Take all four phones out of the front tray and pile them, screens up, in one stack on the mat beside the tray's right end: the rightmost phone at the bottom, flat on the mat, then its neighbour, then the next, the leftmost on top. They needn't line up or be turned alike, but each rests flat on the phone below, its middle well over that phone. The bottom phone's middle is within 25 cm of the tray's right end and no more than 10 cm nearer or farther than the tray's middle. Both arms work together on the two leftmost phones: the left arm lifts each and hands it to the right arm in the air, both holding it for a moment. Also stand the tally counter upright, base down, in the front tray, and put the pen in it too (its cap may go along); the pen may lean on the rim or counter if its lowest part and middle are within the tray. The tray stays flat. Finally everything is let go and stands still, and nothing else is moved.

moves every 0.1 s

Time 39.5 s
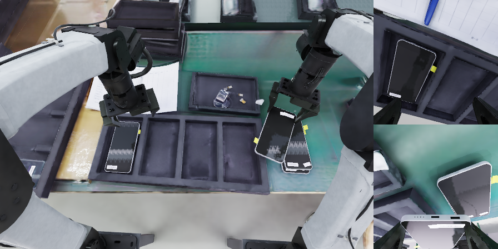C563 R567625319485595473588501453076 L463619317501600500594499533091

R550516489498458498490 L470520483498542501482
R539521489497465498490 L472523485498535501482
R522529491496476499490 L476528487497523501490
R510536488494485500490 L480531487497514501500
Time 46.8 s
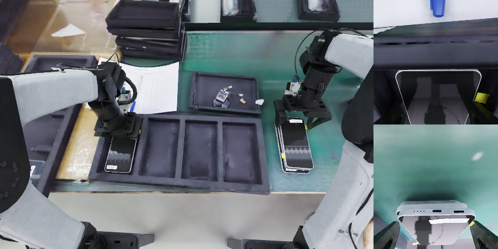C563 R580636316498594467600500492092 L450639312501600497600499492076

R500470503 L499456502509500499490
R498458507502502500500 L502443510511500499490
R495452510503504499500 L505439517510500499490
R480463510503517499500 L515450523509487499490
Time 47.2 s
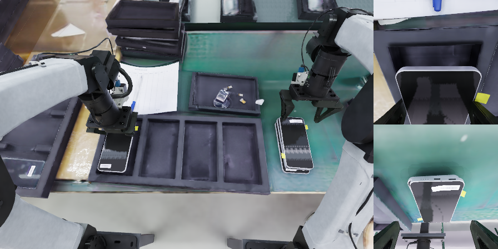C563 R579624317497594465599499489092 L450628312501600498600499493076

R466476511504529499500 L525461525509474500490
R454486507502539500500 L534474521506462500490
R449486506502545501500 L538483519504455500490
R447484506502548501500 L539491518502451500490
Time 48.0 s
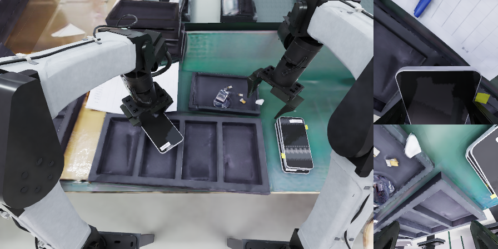C563 R549618323476595480563500422092 L474624321500600498577501564076

R447489499496551503500 L540490518503448500490
R448488498495551504500 L541490518503448500490
R449489497495552504500 L541490517503448499490
R452493496494547504500 L537489516503453499490
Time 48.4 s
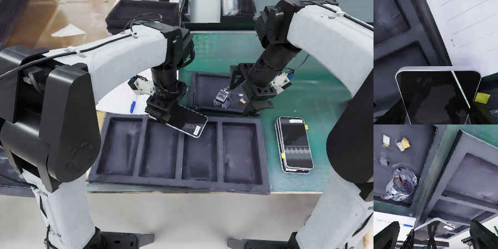C563 R532615326468595496522503402092 L486625326498600497539503592076

R456497494493543503500 L533489514503458499490
R462504494493530502500 L522488509503470498490
R467509493494520501500 L513487506503481498490
R482507494495512500500 L507487503503490498490
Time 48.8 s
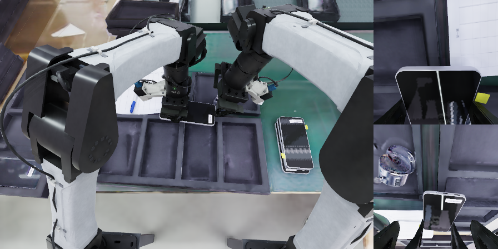C563 R518615326465594502496500400092 L491626328498600497512503599076

R494506493496507500500 L507486504503495498490
R501506495497505500500 L507487503503497498490
R503506495498503499500 L507487503503498498490
R503506495498502499500 L506489502502499498490
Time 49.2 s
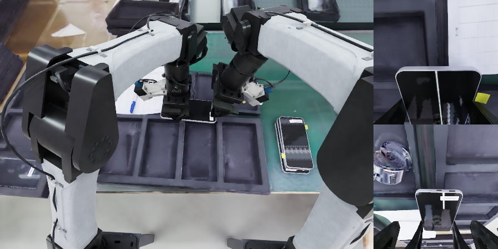C563 R517616326465594502491499400092 L492624329498600498509502600076

R503506495 L504491501
R502504496 L502493501
R502501498 L501495500
L501496500
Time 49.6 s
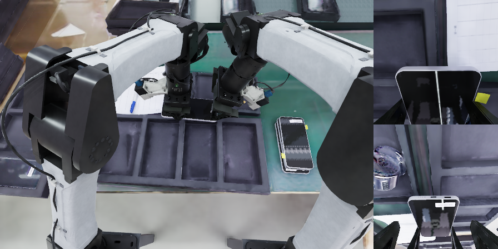C563 R517617325465594500490497401092 L492624329499600499508501600076

R501498500 L501496500
R500498500 L501496501
R500498500 L500496501
R500497501 L500497501
R500498500 L500498500
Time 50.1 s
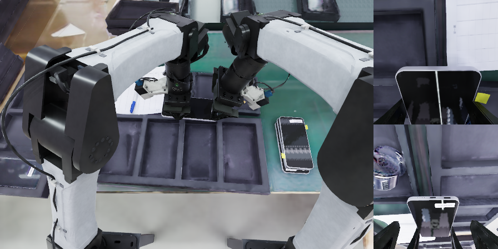C563 R517617324465594500490497401092 L492623329499600499508501600076

L500498500
L500498500
L500498500
hold
hold
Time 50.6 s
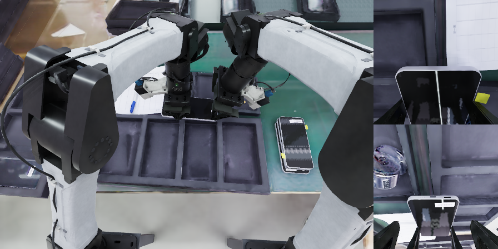C563 R517617324465594501490497400092 L492623329499600499508501600076

hold
hold
hold
hold
R498508502
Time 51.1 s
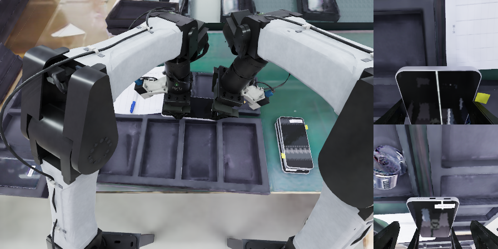C563 R517617325465594501490498400092 L492623329499600500508500600076

R496516503
R495521501
R493525499
R494521497497500499500
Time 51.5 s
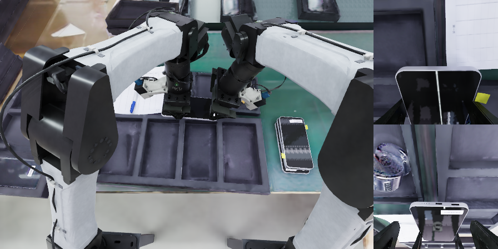C563 R516620326464593505490501400092 L492623329499600500508500600076

R496517497496500499500
R498515496496500499500
R498514497496500499500
R499514497496500499500
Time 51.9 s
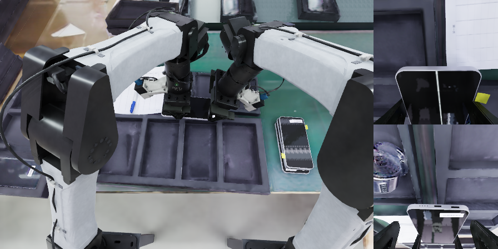C563 R515621326464593504490501400092 L492623329499600500508500600076

R498513498496500499500
R499512498496500499500
R499508498
R499502500
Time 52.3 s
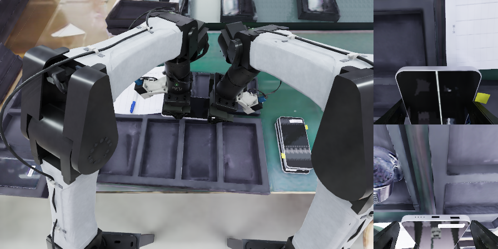C563 R515624325465594501490498400092 L492623329499600500508500600076

hold
hold
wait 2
R499498502501500500463
R499498502501500500463
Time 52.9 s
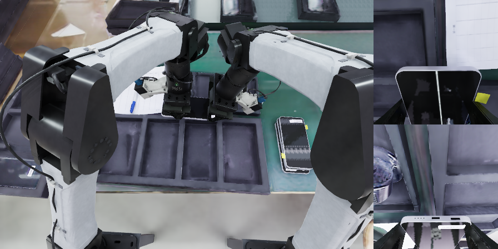C563 R515625325465594501490498401076 L492623329499600500509500600076

R500498502501500500481
R500498501501500500480
R500498502501500500480
R500498501
R500498501
R500498501
R500498501
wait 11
L500500500500500500517
L500500500500500500517
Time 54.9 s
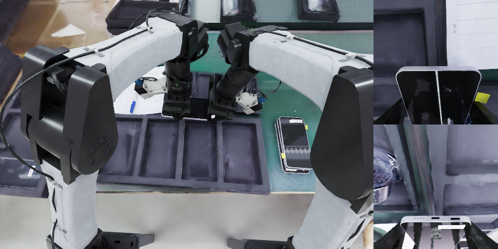C563 R516625325466594501490498401076 L493622329500600499509501600084

L500500500500500500514
R498498500
R498498500
R498498500
R498498500 L500490502
R498499500 L500477504
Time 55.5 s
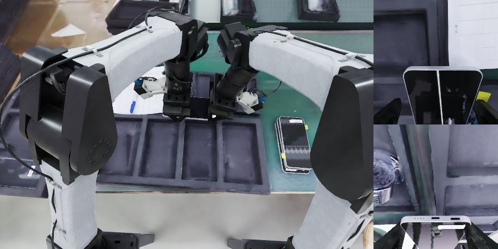C563 R516625326467594501490498401076 L492621328499600498509502600091

R511499498500492501490 L496474511502507500460
R524500496500483501490 L492479518504515500460
R538500495501471501490 L480494519503526502467
R552503497503463501490 L471502523504534503485
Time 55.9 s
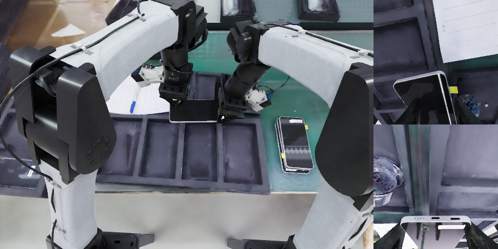C563 R523623323467594495505496400076 L491615331501600500525500597043

R556507497504457501490 L464506525505540505493
R556511495503453501490 L462509524505544506500
R556511494503451500490 L462509521505546507500
R559511495504451500490 L462506521505547507500
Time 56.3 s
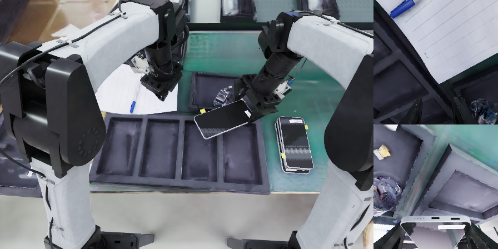C563 R539622322469594484539497408076 L483618337500600504557497582039

R561511494504450499490 L461504520505547507500
R563512492503450499490 L461504521506547507500
R564512491502450498490 L461505520506547507500
R565512490501450498490 L461505519505547507500
